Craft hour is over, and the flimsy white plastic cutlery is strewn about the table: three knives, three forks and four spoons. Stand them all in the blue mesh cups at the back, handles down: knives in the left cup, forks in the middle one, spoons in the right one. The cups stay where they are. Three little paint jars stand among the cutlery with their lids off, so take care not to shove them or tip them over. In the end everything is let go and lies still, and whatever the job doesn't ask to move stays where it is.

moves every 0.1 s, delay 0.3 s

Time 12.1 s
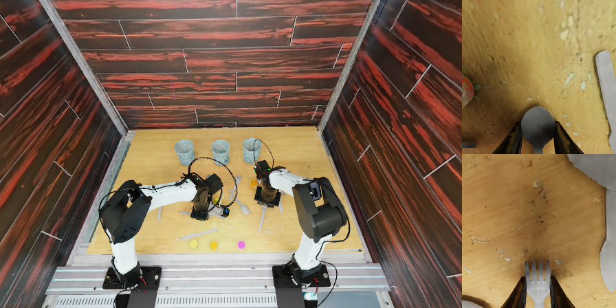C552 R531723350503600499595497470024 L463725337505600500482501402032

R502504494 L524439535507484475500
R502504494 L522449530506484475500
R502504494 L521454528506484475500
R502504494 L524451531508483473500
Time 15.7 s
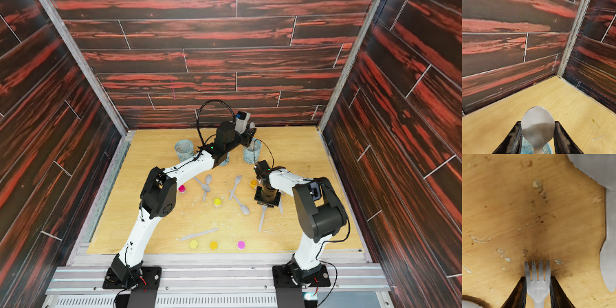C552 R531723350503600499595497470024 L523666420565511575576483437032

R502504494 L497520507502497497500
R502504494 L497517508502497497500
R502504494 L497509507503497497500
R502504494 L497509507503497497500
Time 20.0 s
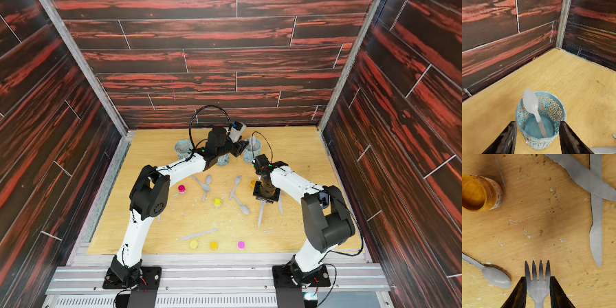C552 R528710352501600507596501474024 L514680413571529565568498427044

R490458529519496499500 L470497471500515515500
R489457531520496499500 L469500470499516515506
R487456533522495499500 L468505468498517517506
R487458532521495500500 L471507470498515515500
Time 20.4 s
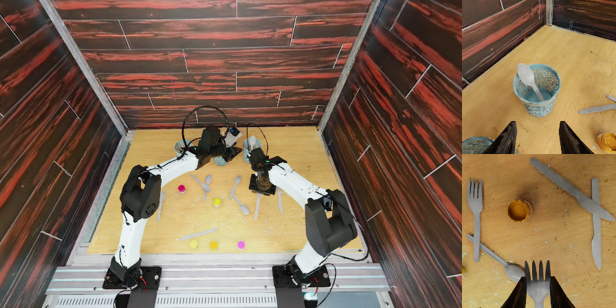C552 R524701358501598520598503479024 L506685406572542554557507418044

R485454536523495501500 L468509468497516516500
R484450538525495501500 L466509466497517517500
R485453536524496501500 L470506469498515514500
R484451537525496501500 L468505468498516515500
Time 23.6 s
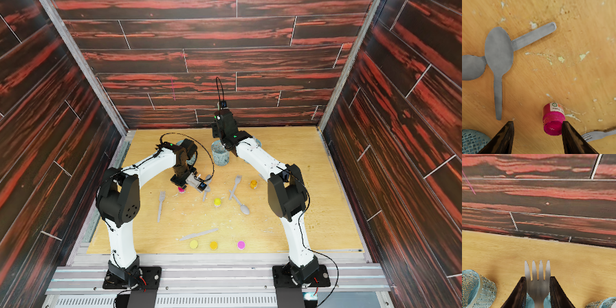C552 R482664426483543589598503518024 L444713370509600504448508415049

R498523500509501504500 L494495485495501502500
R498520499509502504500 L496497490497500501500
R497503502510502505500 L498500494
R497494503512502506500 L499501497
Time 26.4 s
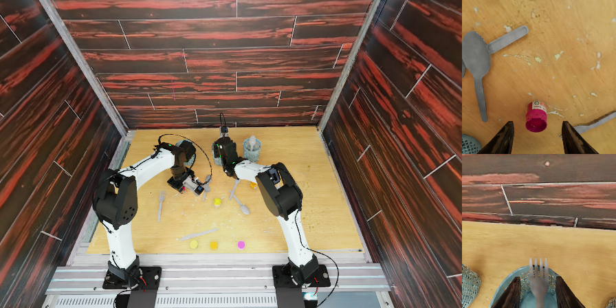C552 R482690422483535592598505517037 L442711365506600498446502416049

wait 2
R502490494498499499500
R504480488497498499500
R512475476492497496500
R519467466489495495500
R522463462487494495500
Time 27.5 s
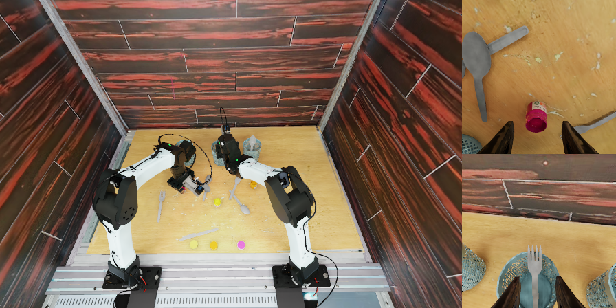C552 R486682414482543588598502519037 L442711365506600498446502416049

R542516466480492491500
R540512466481491492500
R539511467481491493500
R540512469481490493500
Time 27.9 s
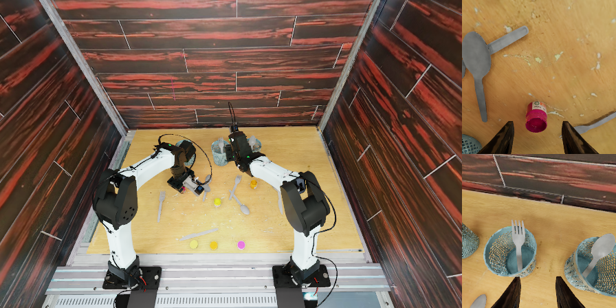C552 R498685406483559579597497523037 L442711365506600498446502416049

R539513469482490493500
R539514469481490493500 L505500502500501500500
R538513469482490494500 L510500503500502500500
R538512469482490494500 L514500505
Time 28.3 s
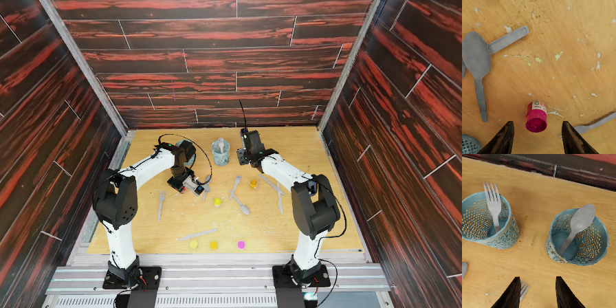C552 R511690400485573567596494528037 L442711365506600498446502416049

R539510471482490494495 L521500508500504500500
R538509473482490495495 L524503509499504501500
R536508475483490495500 L524508509497504501500
R536512476482490495500 L523511507496504502500
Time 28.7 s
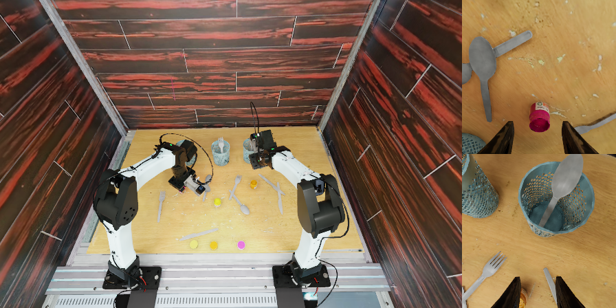C552 R524697394488584553593492535036 L444710365507600500445503417049

R536518474480490495500 L523511506496504502500
R535521474479490495500 L523510506497504502500
R523513477483492497500 L516510503497503502500
R519510478484492498500 L514511503497503502500
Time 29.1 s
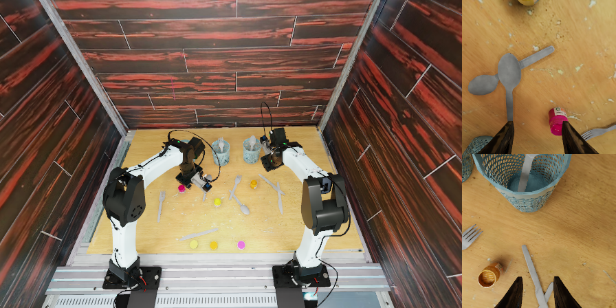C552 R538700389492591540591490541032 L452709369507600501441505419049

R517507478485492498500 L512511503496503503500
R518507479485493497500 L514512504497503502500
R519508479485494497500 L513512503497503502500
R515505480487496498500 L509512500496502503500
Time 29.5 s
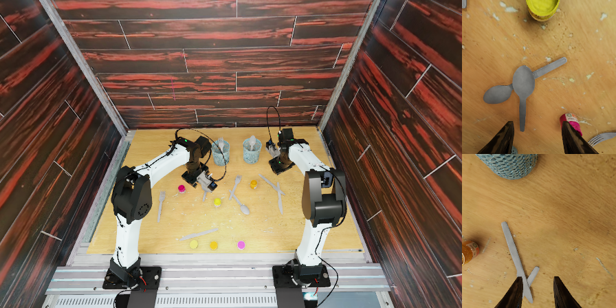C552 R547705386496596527588491547032 L457709370507600501439505421049

R512504481487496498500 L508512502497502502500
R511502482487496498500 L507513502497503502500
R511501483487496498500 L506513500497503502500
R511502482487497497500 L507513501497503502500
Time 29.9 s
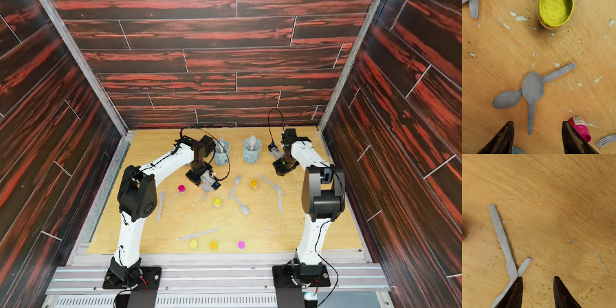C552 R552708383498599517585493552032 L461710372507600500437505423049

R511502480487497497500 L508513501497504502500
R510501480487497497500 L508513502497504502500
R508500481489498498500 L506513501497504502500
R506499483491499500500 L504513500497503502500
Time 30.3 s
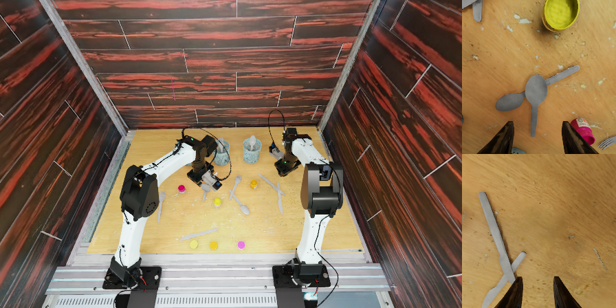C552 R555709383501599510583493556032 L462710372507600500436504423049

R504498484492500501500 L503512499497503502500
R503497486493500501500 L503512499497503502500
R502497487493500501500 L503511499498503502500
R502497487494500501500 L503512499498503502500
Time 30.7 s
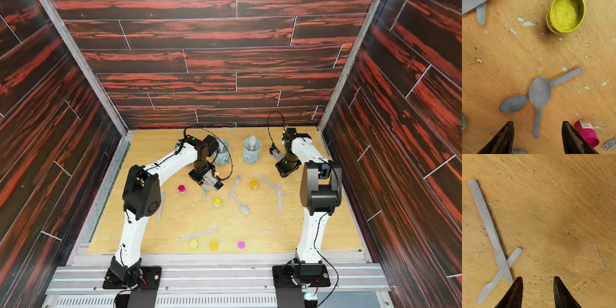C552 R557710381504600506582493557032 L463711373507600500435504424049

R501498488495500501500 L502510499498502502500
R501499490496500501500 L501506500
R499499493497500501500
R499499496
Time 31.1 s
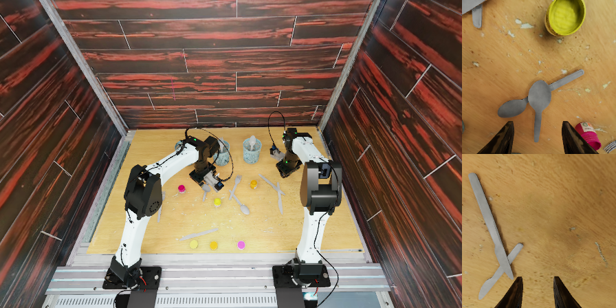C552 R558710380504600503582495558032 L464713372506600498434502425049

R498499499
R498499501
R499499502
R498499502
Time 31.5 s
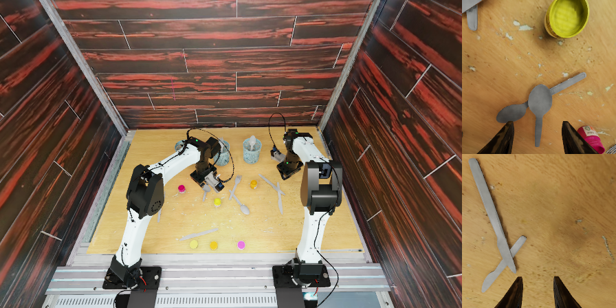C552 R558710378504600499582497558032 L464714372505600497434501425049

R499499502
R499499502
hold
hold
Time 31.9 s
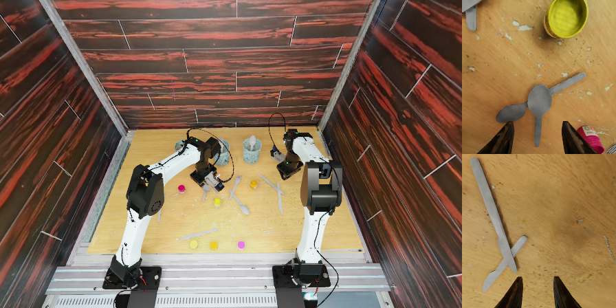C552 R558710377503600499582498558032 L464714372505600497433501425049

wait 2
L500508499500501500507
L500516498500501500507
L500517498
L500519497500502500500
L501518500
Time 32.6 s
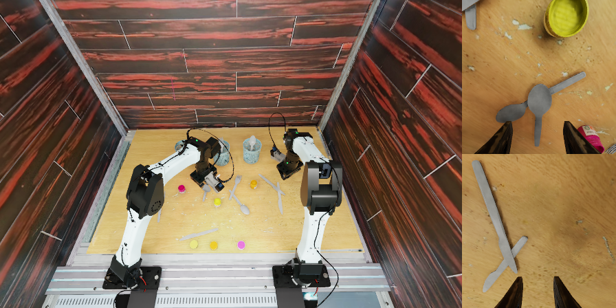C552 R558709378503600500582498558032 L464714372505600497433501425054

L501518499
L501516500
L501515500
L501516499
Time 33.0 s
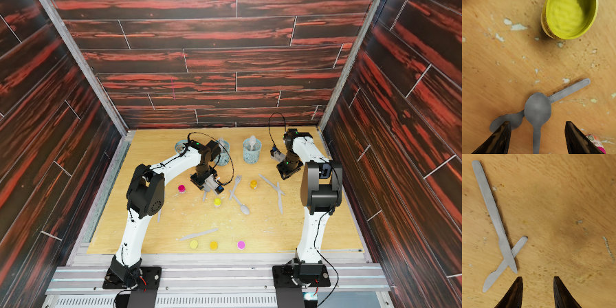C552 R558709378503600500582498558032 L464718371505600497433501426056

L500518498
L500519497
L499516497
L499514497
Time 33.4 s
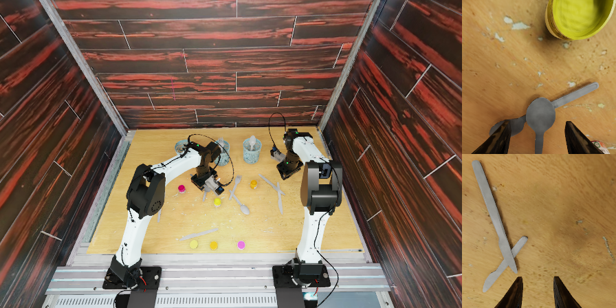C552 R558709378503600500582498558032 L464721372506600498433503426056

L499513497498502501495
L499512497498502501495
L499512496498501501492
L499510496498501501492
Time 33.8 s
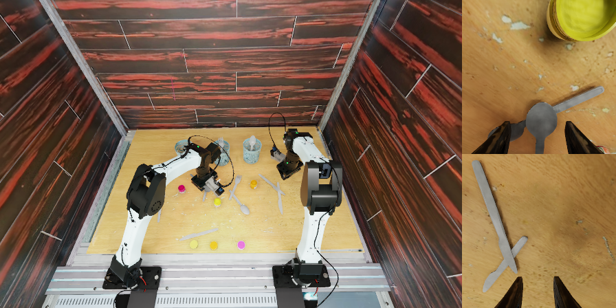C552 R558709378503600500582498558032 L464722372506600499433503426055

L499506498499500500492
L500502500500500500492
L500500500500500500492
L500499500500500500492
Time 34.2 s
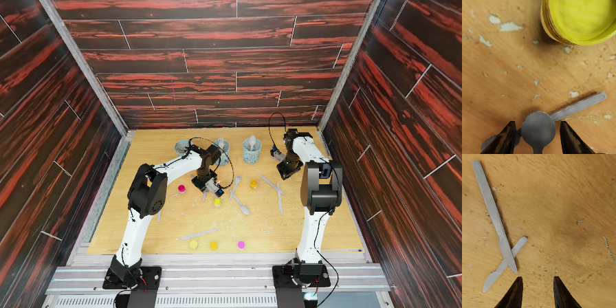C552 R558709378503600500582498558032 L464725371505600497432501427044

L500499499500500500492
L500499499500500500492
L500500499500500500492
L500499499500500500495
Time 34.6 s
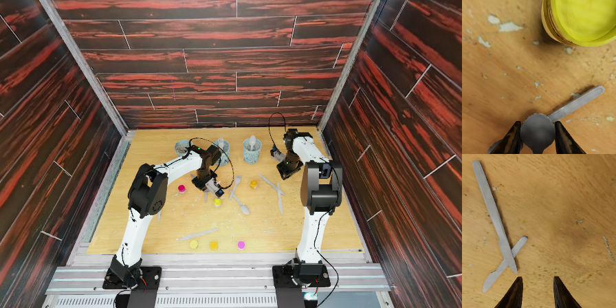C552 R558709378503600500582498558032 L464725372505600497432502427033

L500499499500500500495
L500499499500500500506
hold
hold
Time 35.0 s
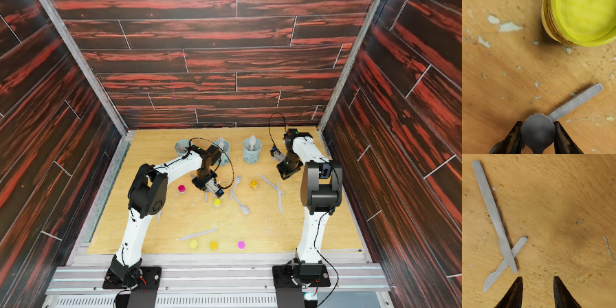C552 R558709378503600500582498558032 L464725372505600497432502427031

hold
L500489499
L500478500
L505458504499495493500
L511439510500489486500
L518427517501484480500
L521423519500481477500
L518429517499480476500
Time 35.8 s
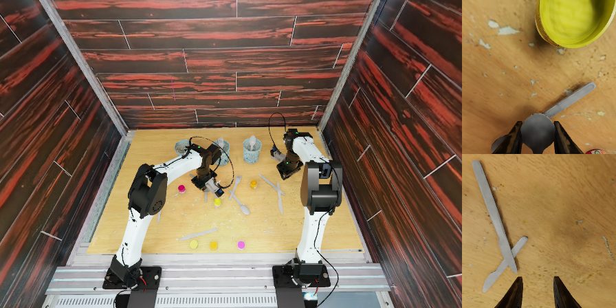C552 R558709378503600500582498558032 L465721371506600496432501427031

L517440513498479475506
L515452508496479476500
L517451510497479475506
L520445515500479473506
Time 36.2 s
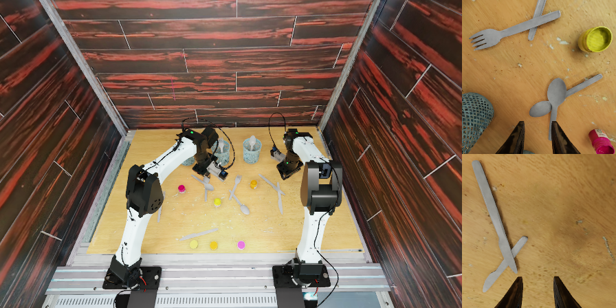C552 R558709378503600500582498558032 L472703378526597500446515417027

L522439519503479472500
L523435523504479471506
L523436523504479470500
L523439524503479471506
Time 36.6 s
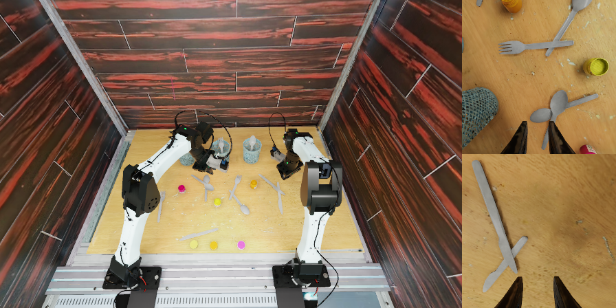C552 R558709378503600500582498558032 L476697379541591500465516408021

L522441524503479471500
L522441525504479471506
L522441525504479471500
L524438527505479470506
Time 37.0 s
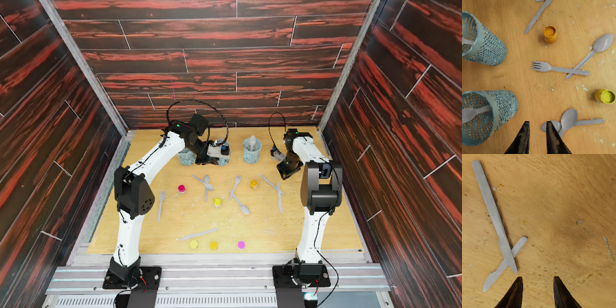C552 R558709378503600500582498558032 L483685384559580511489521403017

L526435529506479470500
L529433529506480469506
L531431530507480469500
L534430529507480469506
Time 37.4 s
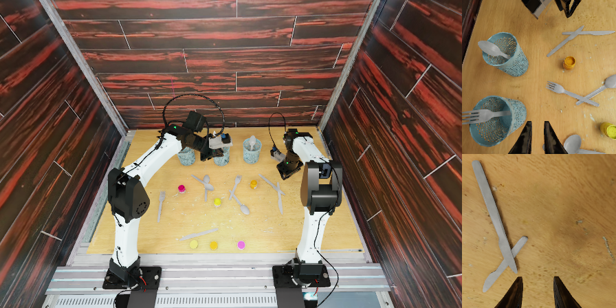C552 R558709378503600500582498558032 L489677389570568523514519403012

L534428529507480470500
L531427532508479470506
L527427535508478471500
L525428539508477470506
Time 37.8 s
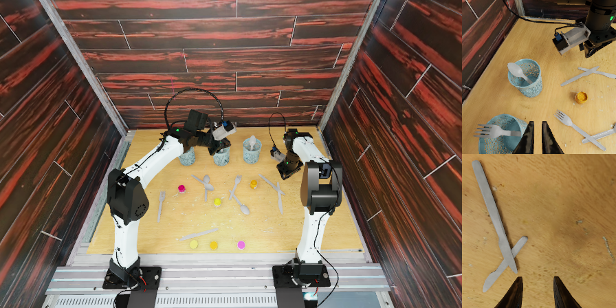C552 R558709378503600500582498558032 L499668396577552537536513408008

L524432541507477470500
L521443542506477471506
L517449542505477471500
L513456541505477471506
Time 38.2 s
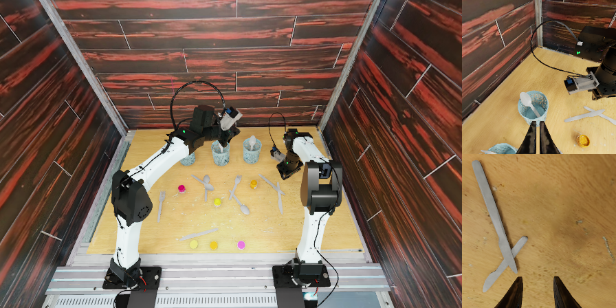C552 R558709378503600500582498558032 L508653404578534553555505416003

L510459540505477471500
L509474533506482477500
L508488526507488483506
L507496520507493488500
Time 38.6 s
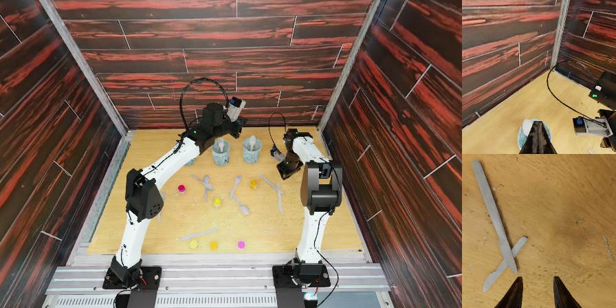C552 R558709378503600500582498558032 L516647414571520568570491429000

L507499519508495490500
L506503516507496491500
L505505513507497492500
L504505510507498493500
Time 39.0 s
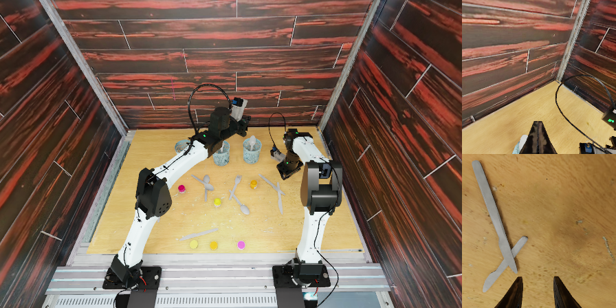C552 R558709378503600500582498558032 L519651420565513575576484437000

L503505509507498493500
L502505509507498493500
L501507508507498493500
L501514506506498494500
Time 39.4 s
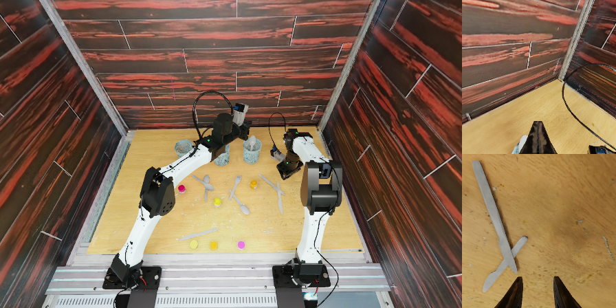C552 R558709378503600500582498558032 L521659423565512575576483437000

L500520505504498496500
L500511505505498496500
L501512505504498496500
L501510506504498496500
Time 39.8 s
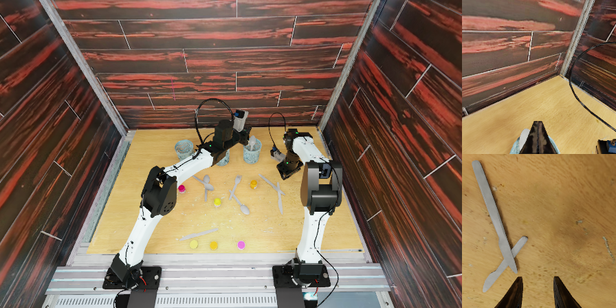C552 R558709378503600500582498558032 L521668423565513575576483438000

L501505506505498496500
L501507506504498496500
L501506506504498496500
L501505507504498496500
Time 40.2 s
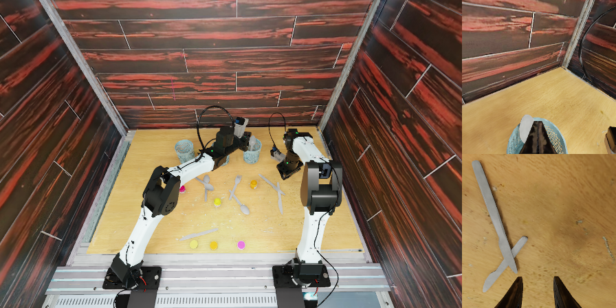C552 R558709378503600500582498558032 L521677422564517575577483438000

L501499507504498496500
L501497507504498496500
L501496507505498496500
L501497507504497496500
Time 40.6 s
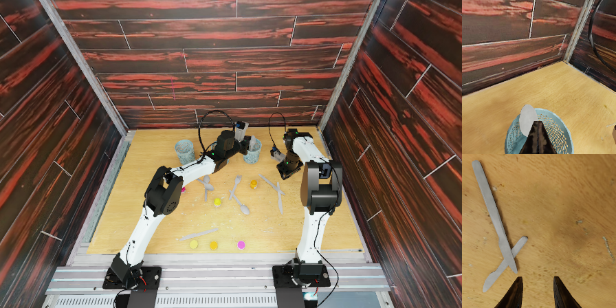C552 R558709378503600500582498558032 L522684422564519574577483438000

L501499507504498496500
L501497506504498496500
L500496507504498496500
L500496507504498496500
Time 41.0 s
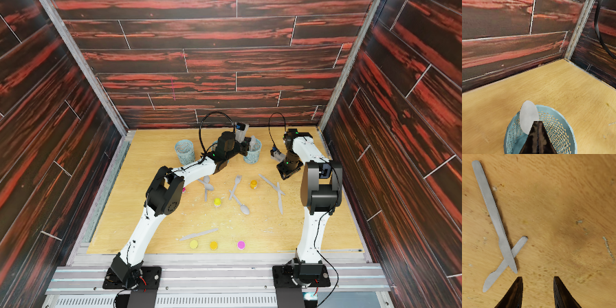C552 R558709378503600500582498558032 L522686422564520574577483439000

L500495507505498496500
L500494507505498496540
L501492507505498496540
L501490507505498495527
